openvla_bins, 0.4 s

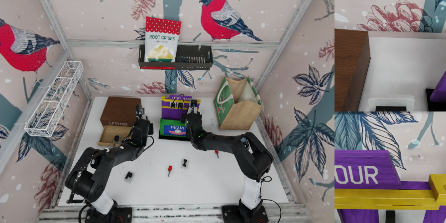R 130 -18 954, 7 -68 73, 100 7 -4, 13. L -122 47 941, 0 -50 87, 100 -3 -1, 23. Camera 919, 2 -63 -78

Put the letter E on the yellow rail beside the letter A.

128 128 128 128 128 128 35 151 106 142 143 128 141 0
